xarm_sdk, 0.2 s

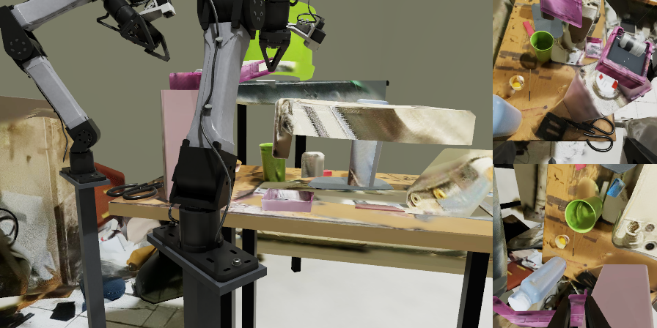R 334 -109 303, 23 34 -91, -60 -69 -41, 14. L 171 149 345, 34 -65 -68, -77 -61 19, 92. Camera -265 -733 238, 63 75 -20, 77 -64 1
right.set_servo_cartesian([334.2, -109.3, 303.1, -156.0, 2.3, -39.9])
right.set_gripper_position(131)
left.set_servo_cartesian([170.5, 148.7, 344.5, 164.0, -45.3, -40.3])
left.set_gripper_position(850)

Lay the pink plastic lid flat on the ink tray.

right.set_servo_cartesian([313.2, -94.8, 326.9, -150.1, 8.1, -46.8])
right.set_gripper_position(0)
left.set_servo_cartesian([170.5, 148.6, 344.8, 164.0, -45.3, -40.3])
